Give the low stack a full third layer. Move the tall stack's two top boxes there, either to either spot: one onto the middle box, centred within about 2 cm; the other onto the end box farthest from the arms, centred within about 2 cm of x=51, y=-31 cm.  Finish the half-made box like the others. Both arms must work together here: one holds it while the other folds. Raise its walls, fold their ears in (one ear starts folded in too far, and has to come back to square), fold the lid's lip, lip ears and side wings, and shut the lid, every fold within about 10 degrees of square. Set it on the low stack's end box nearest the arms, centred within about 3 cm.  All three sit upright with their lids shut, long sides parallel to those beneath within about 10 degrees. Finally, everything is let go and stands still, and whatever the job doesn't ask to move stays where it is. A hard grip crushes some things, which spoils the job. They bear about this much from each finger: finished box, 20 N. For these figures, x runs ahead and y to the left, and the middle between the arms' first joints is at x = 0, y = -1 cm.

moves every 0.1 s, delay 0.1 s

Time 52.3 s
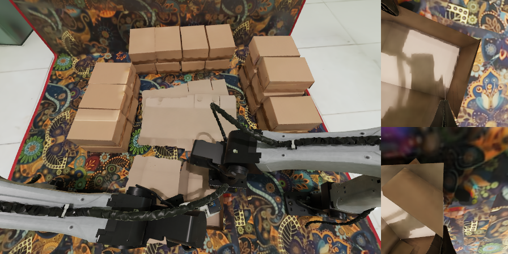C563 R524643267499599485600500493002 L501640244537593496525486404002

L487513499502503530500
L486512500501502530500
L486511499501502530500
L496512498500501526500
L506512497500501521500
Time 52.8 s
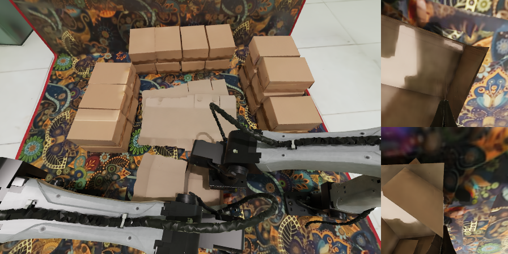C563 R524643267499599485600500494002 L505642243509600499525497403002

L503510498499501515500
R498500501 L496507499499501509500
R495500502 L493504500499500505500
R494500502 L493503500498500504500
R494500502 L493502499498500504500
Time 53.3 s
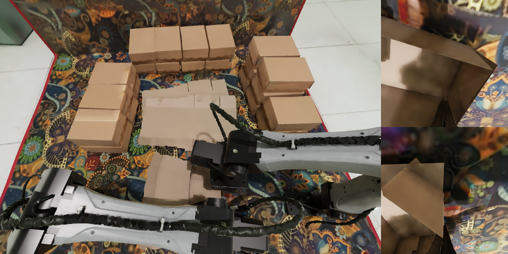C563 R526643267501599484600498494002 L507644242497600500525501403002

R495500501 L494503499498500504500
R496500501 L495502499499500503500
R497500501 L496502499
L498503499
L499503499
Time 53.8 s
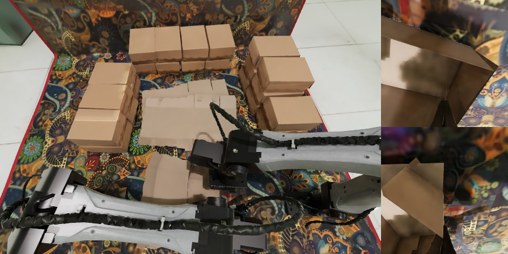C563 R524643267499599485600500494002 L506644243495600500525501403002

L499503499
L500503499
L500502499
hold
hold
hold
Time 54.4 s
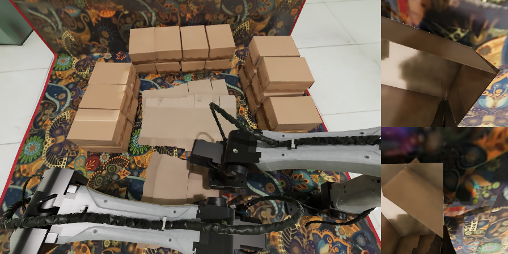C563 R524643267499599485600500494002 L506645243494600500525501403002

hold
L501500499
L502500499
L500499499500500501514
L497499500500500502511
L498487500500502501506
L500475501500503500500
L505476499500510497512
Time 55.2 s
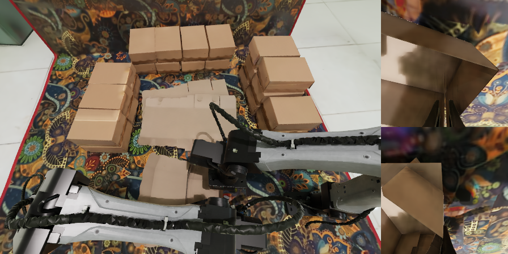C563 R524643267499599485600500494002 L505644242491600499525501403013

L505484497500517495512
L500493496500521497519
L499494496500523496513
L501492494500522495519
L503490493499521493513
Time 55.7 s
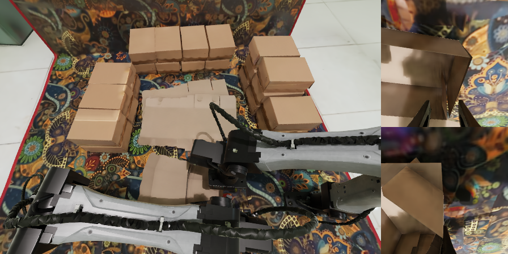C563 R524643267499599485600500494002 L505641241492600498507499400040

L507494494499514491507
L508500496499507491500
L509500497500503491500
L510499498500501491500
L509498498500501492500
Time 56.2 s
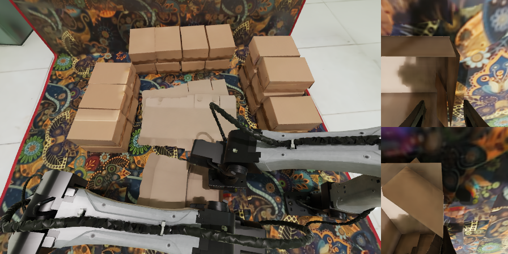C563 R524643267499599485600500494002 L504645240492600498495498400049

L507498498500501493500
L507497499500501493500
L506497498500501494500
L506495498500501494500
L505493498500501495495
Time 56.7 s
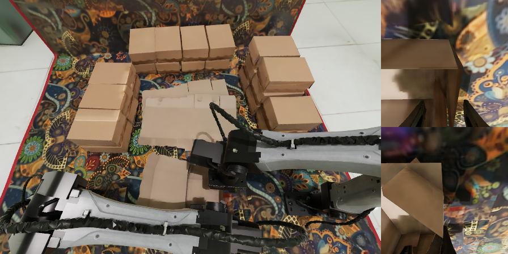C563 R524643267499599485600500494002 L504648240492600498495498400049

L503493497501501496495
L503493496501501496494
L503493496501501496494
L503493498501501496494
L504493499501501496494
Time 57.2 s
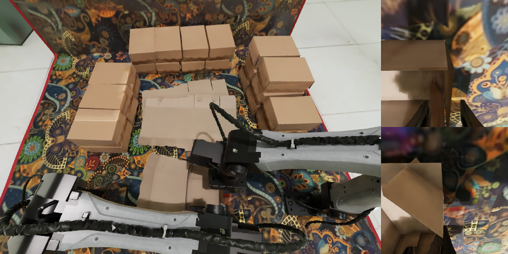C563 R524643267499599485600500494002 L504648239493600498494498400040

L504493500501500496494
L504493500501500496494
L504493500500500496494
L503493500500500496494
L503493500500500497494
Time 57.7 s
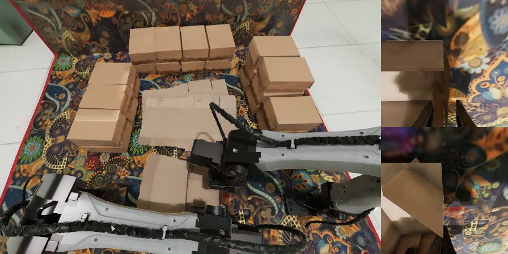C563 R524643267499599485600500494002 L504648239493600498493497400029

L502494500500500497494
L502497500500500498494
L501499500500500499494
L500501501501500500494
L500501501501500501494
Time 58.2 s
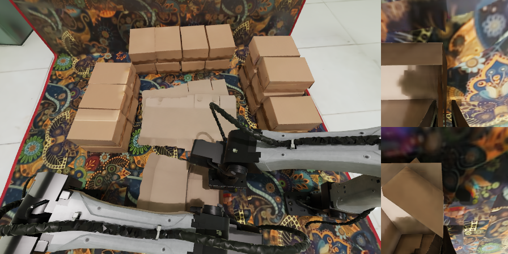C563 R524643267499599485600500494002 L505646238497600497493497400018

L499501501501500501494
L499501501501500501494
L499501501500500501495
L499501501500500501495
L499501500500500501495
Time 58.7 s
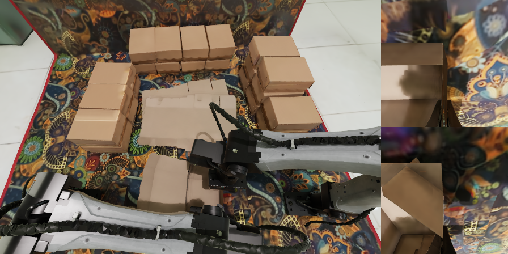C563 R524643267499599485600500494002 L505646238497600498493497400007

L499501500500500501495
hold
hold
R505500498499500497518
R510500497498499495518 L500501499499499501507
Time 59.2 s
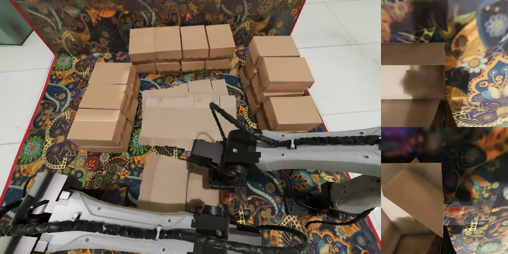C563 R524643267499599485600500494005 L505646239497600499493499400002

R511476501498495497512 L500501499500501500500
R508452506498492501500 L502501499500503499500
R511447507502480513509 L496502500500513499500
R516451504505468524508 L491502500500522499500
R527466495506461527512 L484502501500532498500
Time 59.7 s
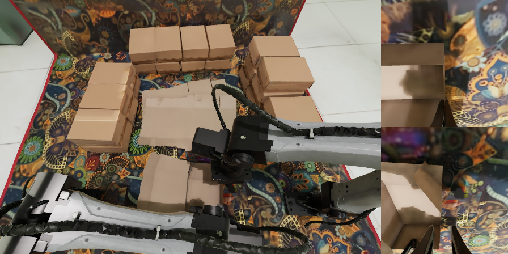C563 R527632270497599487600503503025 L505646239497600499489498401002

R529479490506458526509 L478502503500538498500
R526488489505457526513 L474502506500543499500
R524490488505457527509 L475502508500546498500
R519489488507457528511 L475502511500549498500
R515488488509457529508 L475502513499550498500
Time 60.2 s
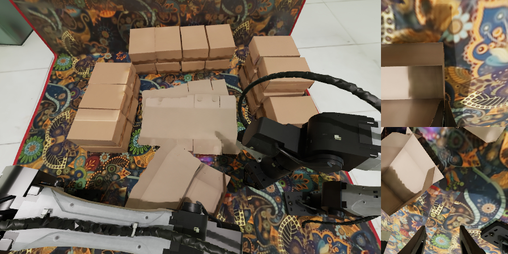C563 R544624269476596490584526547045 L493646241495600500447497415002

R506489489514459528509 L478502515499551498500
R501491491518462527505 L480502517499552498500
R490493490523465525505 L483502517498551498500
R482494491527468524500 L485503517498551498500
R475494488530469523500 L488503516498547498500
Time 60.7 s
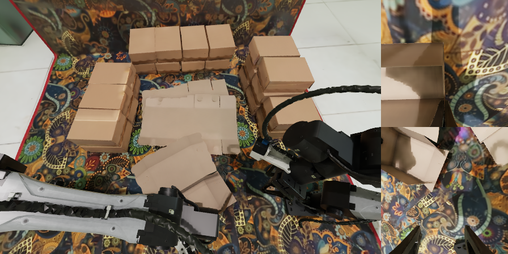C563 R552623267455589494549530582056 L483646249495600502410496457002

R472494489532471524500 L490504514497544499500
R476497484528472522500 L493504511497535499500
R480499479523472520500 L495504509497527499500
R483496485515481516500 L496504504497518499500
R484493493508489512500 L497504500497512499500
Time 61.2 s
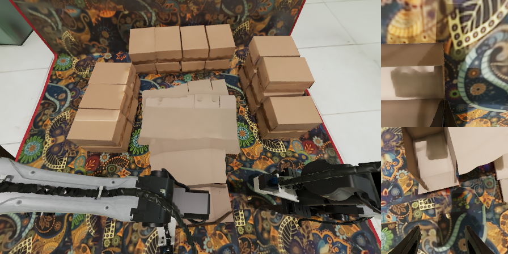C563 R549626259440580501508505600057 L480646257495600503400496494002

R484491498503495510500 L497504497497508499500
R486491497501496509500 L497504496497506500500
R487492496500497509500 L497503496497505500500
R488493496500497508500 L496503497497504500500
R490493496499497507500 L496503497497503500500
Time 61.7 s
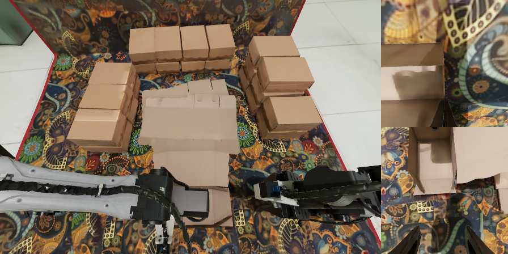C563 R547626259436577503503499600057 L480646257496600503400496501002

R492494496499498506500 L497502496497502501500
R495495497499498504500 L498502497
R497498497 L498502497
R499500497 L498502497
L498502497
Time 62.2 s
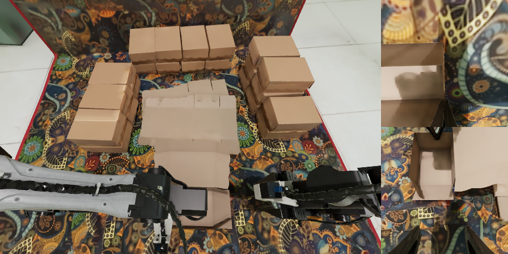C563 R545624259432573502502499600057 L480646257497600502400497504002

L498502497
L498502497
L498502498
L498502498
L498502499
